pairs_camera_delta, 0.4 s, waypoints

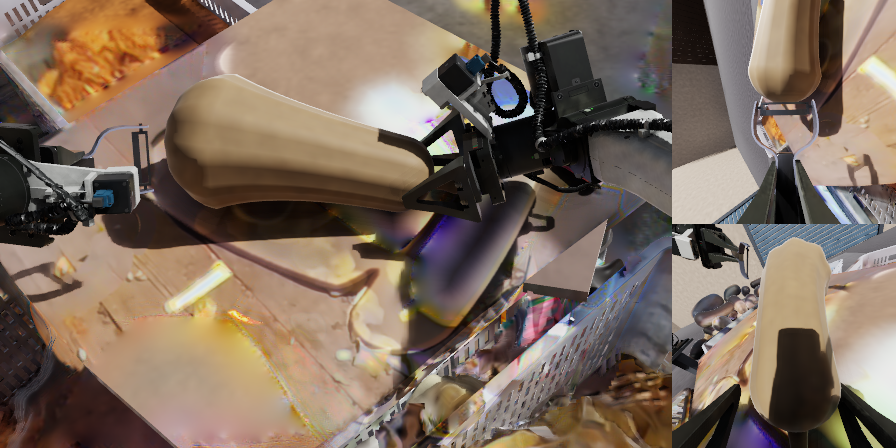R 86 -52 849, -93 25 28, 11 -53 84, 94. L -248 -54 739, 34 -27 90, 0 96 28, 17. Camera 702, -15 -58 -80

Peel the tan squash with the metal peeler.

R: position x=+35 y=-17 z=-31 rotation rx=+7.4 ry=+10.4 rz=+0.1 | L: position x=+37 y=+10 z=-17 rotation rx=-0.1 ry=+7.2 rz=+3.2 grip=-17
